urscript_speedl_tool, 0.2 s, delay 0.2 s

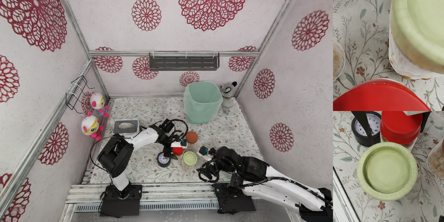R 194 728 248, -58 74 34, 51 0 86, 93. L 72 805 342, 62 76 -18, -26 -2 -96, 93. Camera 901, 0 78 63, 100 -1 0

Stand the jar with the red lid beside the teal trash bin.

speedl(in_tool([0.000, 0.000, 0.000, 0.00, 0.00, 0.00]), a=5) # right
rq_move(0) # right
speedl(in_tool([0.004, 0.003, -0.001, 0.00, 0.00, 0.00]), a=5) # left
rq_move(1) # left
